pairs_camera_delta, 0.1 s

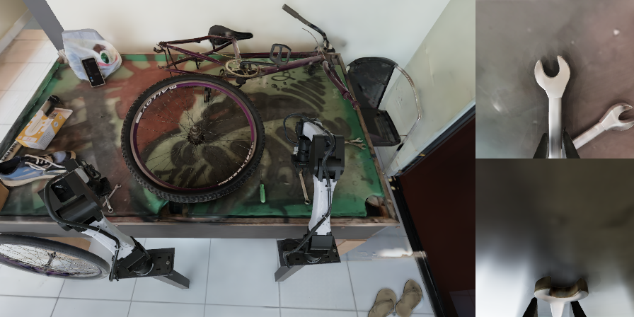R 286 72 1095, 2 83 56, 100 -5 4, 24. L -575 153 1045, -10 34 94, 86 -44 25, 10. Camera 978, -1 -54 -84

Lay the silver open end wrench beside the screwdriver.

R: position x=-14 y=-32 z=-33 rotation rx=+6.4 ry=-1.1 rz=+2.8 grip=+1 | L: position x=+28 y=-52 z=-65 rotation rx=+8.2 ry=+2.1 rz=-1.3 grip=-10
